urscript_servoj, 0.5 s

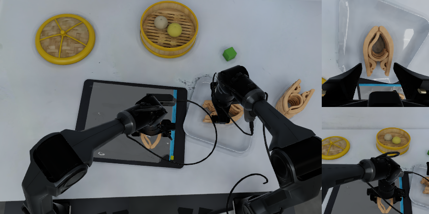R joints 17 98 -68 -4 62 115, 307 -207 55, -1 1 -100, -100 6 1, 85. L joints -53 112 -77 3 58 -50, 241 5 20, 0 -1 -100, 4 100 -1, 68. Camera 3 26 901, 34 -6 -94, -3 -100 5
servoj([0.3042, 1.7149, -1.1844, -0.0771, 1.0904, 2.0088]) # right
rq_move(39) # right
servoj([-0.9185, 1.9546, -1.3412, 0.0491, 1.0059, -0.8745]) # left
rq_move(80) # left

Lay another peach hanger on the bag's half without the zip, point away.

servoj([0.3042, 1.7142, -1.1755, -0.0838, 1.0831, 2.0155]) # right
rq_move(109) # right
servoj([-0.9185, 1.9548, -1.3428, 0.0492, 1.0049, -0.8745]) # left
rq_move(0) # left
